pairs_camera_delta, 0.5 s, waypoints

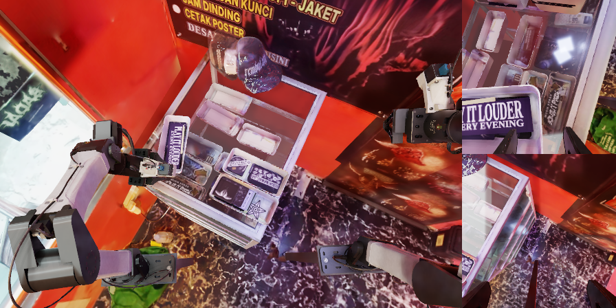R 391 -66 601, 0 -14 99, 100 -4 0, 92. L -203 50 812, 57 18 81, -11 98 -14, 43. Camera 847, -1 -35 -94

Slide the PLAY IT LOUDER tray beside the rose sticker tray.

R: position x=+0 y=+0 z=+0 grip=+1 | L: position x=+1 y=+5 z=+28 rotation rx=-0.9 ry=-0.4 rz=-1.0 grip=-1
